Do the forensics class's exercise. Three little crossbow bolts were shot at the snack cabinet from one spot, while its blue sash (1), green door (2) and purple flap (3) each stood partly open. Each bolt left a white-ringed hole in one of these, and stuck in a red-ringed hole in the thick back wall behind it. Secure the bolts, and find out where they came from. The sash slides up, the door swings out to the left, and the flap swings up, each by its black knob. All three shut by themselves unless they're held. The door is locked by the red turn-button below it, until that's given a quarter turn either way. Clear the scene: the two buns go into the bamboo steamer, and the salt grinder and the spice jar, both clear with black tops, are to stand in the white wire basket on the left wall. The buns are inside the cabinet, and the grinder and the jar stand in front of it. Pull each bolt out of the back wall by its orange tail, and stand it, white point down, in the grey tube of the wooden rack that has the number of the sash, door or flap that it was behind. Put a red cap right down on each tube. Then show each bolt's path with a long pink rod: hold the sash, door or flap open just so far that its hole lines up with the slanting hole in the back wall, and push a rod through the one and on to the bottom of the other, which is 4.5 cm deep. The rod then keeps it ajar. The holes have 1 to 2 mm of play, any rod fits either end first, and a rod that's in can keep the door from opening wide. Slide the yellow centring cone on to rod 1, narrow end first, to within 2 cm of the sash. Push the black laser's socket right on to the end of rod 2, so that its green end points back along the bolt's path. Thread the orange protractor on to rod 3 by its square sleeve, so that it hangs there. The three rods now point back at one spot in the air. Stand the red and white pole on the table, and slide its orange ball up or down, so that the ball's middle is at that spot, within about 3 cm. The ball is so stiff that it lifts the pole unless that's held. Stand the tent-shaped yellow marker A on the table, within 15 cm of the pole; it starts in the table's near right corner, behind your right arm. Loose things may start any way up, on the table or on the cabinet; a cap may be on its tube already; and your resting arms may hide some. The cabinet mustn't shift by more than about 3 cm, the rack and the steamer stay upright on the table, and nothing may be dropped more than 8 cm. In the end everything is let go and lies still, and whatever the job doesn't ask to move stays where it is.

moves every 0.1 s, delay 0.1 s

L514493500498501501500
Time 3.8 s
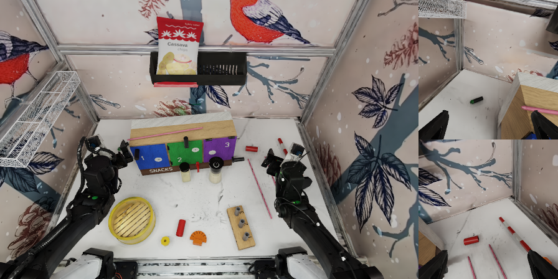C551 R574664370522524595595518473091 L412656372474515595595484529091

L527487501495503502500
L535480501494503503500
L535477500495502503494
L534484498494501504494
L535492496493500505500
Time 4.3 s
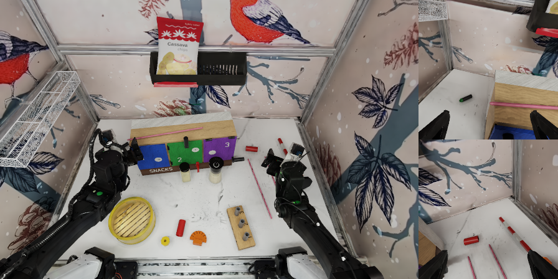C551 R574664370522524595595518473091 L426650372481518596597488521087

L523495497495498504500
L522498495497498505500
L525500494498498505500
L535500493498500505495
L526496495500499503500
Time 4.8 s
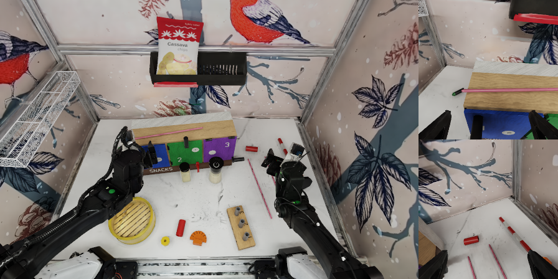C551 R574664370522524595595518473091 L440652370485524596599497517084

L522499495502498502495
L523504494503498502500
L532509494503500502500
L524507496503499501500
L520510496504498500500
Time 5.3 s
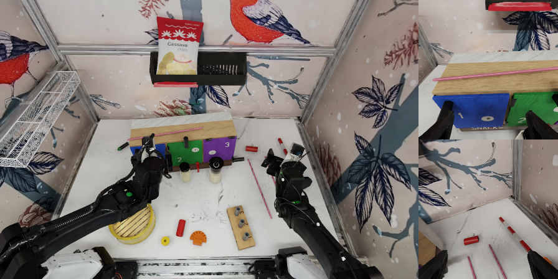C551 R574664370522524595595518473091 L454656367488525596599504511079

L521514494505498499500
L528522492504500499500
L521517494504500499500
L517517494505499497500
L516518494506499496500
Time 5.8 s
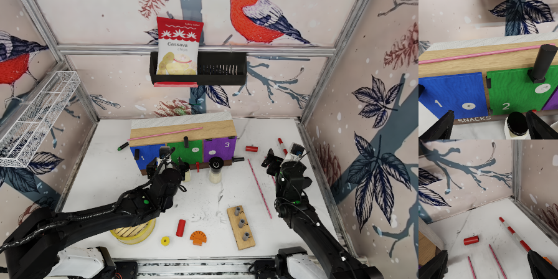C551 R574664370522524595595518473091 L464665364491524597599507508079

L522526491505501496500
L516520494504500496500
L514519493505500495500
L513520493505500493500
L515527491505501494500
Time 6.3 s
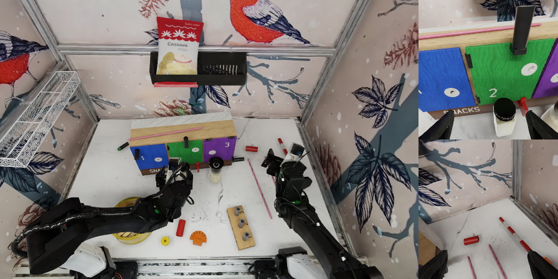C551 R574664370522524595595518473091 L472676361495521598600506504079

L512524492504501495500
L508515501504500494500
L505508508505499493500
L504507512504499494500
L503508511503499496500
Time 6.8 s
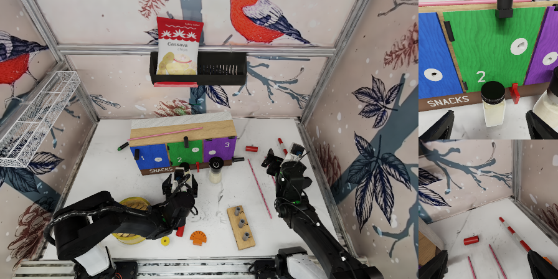C551 R574664370522524595595518473091 L476686359498520598600504501079

L502505511503500497500
L503503509502501497500
L504503509
L504504508
L504505508
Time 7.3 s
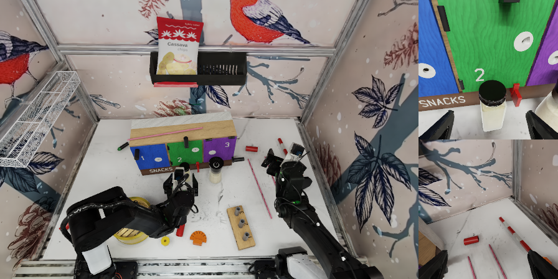C551 R574664370522524595595518473091 L476690362498518598600501502079

L504504508
L504500507
L504497506
L505495505
L504496505
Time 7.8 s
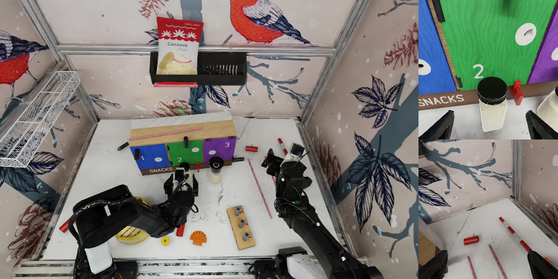C551 R574664370522524595595518473091 L476692363499519598600501501079

L504496505
L502498504
L501499502
hold
hold
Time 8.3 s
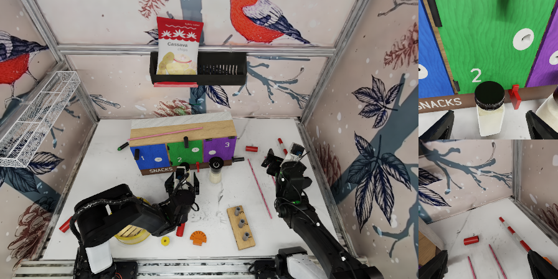C551 R574664370522524595595518473091 L477691364499518598600500501079

hold
L500501508
L500502515
L500502513
L500502513
L502502511
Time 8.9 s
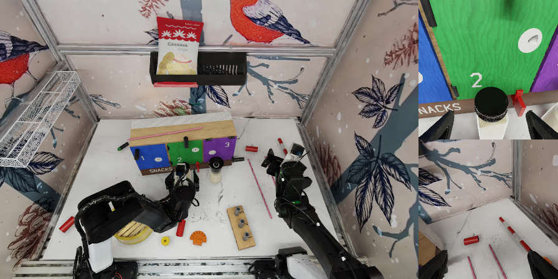C551 R574664370522524595595518473091 L477692368498518598600500502079

L501502513
L501501509
L501501507
L502501506
L501501508
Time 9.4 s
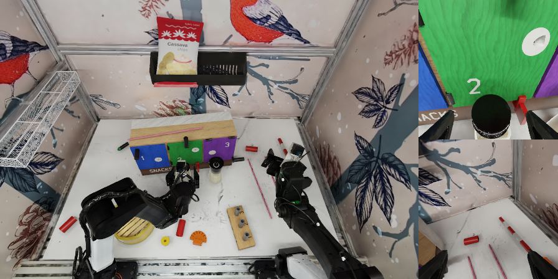C551 R574664370522524595595518473091 L477693372499518598600500501079

L501501509
L501501509
L501501506
L501501502
hold
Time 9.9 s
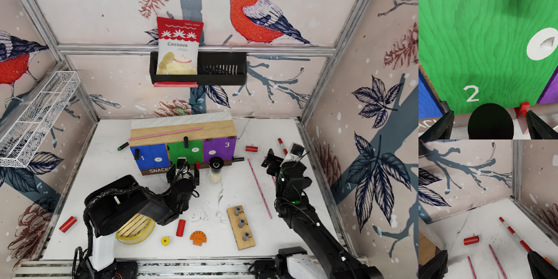C551 R574664370522524595595518473091 L477693375499518598600500501079

hold
hold
L500500500501500500460
L500500500501500500460
L500500500501500500460
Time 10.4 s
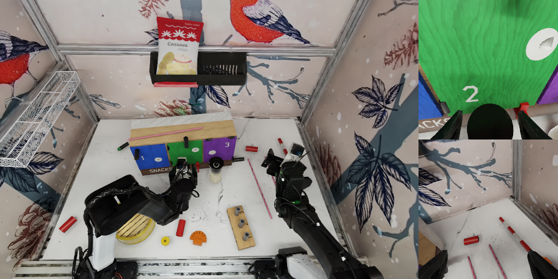C551 R574664370522524595595518473091 L477693376499518598600500501052

L500501499500500501460
L500501499500500501460
L499501499500500501460
hold
hold
